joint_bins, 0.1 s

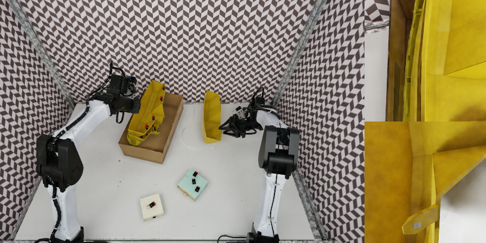R joints -9 131 104 -52 -50 12, 487 -248 87, 23 73 -64, -17 -62 -77, 34. L joints -16 119 109 -36 0 -3, 545 153 193, 65 -19 -73, -24 -97 4, 21. Camera -117 -60 870, 64 1 -77, 0 -100 0

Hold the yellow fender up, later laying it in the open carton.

129 128 128 129 129 130 93 128 128 128 128 128 128 60
